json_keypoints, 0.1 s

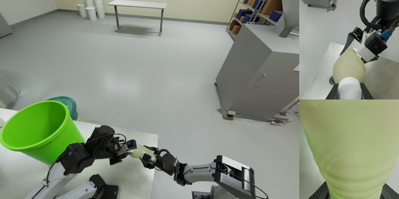R 185 87 144, 49 85 -20, 81 -37 46, 64. L 137 147 275, 36 -62 -70, -93 -29 -22, 29. Camera -105 51 884, 69 3 -72, 7 -100 3
{"right": {"points": [126.0, -14.0, 167.9, 151.4, 102.8, 124.7, 219.3, 72.2, 163.1]}, "left": {"points": [93.5, 221.7, 358.8, 113.6, 140.1, 269.6, 159.6, 154.3, 280.7]}}

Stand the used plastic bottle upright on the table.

{"right": {"points": [126.3, -14.3, 165.4, 168.5, 94.8, 130.9, 203.4, 79.1, 151.1]}, "left": {"points": [81.5, 217.7, 359.3, 127.2, 142.3, 277.2, 143.5, 153.8, 278.2]}}
